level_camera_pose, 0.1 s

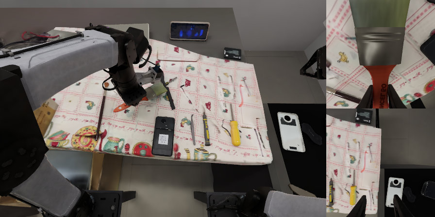R 367 329 257, 0 91 41, 100 1 -2, 41. L -106 489 261, -1 100 -1, 58 -1 -81, 23. Camera 551, -1 90 43, 100 1 0
R592582314500591541600501498041 L473622315499600499558499419023

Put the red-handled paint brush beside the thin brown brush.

R592582314500591541600501498042 L470623313502600502578500438000
